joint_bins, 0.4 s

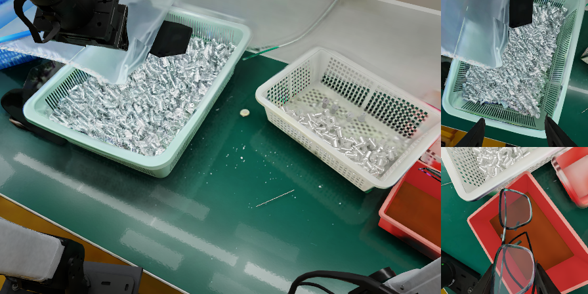R joints -65 90 67 -79 -26 -85, 164 -402 130, 34 34 -88, 35 -91 -22, 40. L joints -7 80 91 -75 0 -1, 309 196 274, 45 -5 -89, -9 -100 1, 62. Camera -105 -29 611, 57 6 -82, 10 -99 0

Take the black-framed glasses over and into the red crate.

125 130 129 127 131 125 100 128 128 127 128 129 129 172
